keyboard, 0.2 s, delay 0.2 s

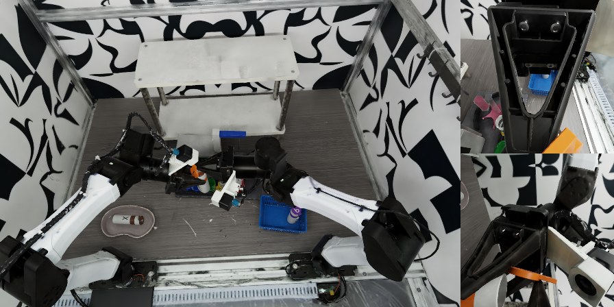R -92 622 348, -100 3 5, -3 -100 4, 0. L -95 677 344, 91 41 2, 4 -3 -100, 30. Camera 933, -2 85 53, 100 2 0

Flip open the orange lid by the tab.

R> a1 f2 s3 L> d1 r1 w2 x11
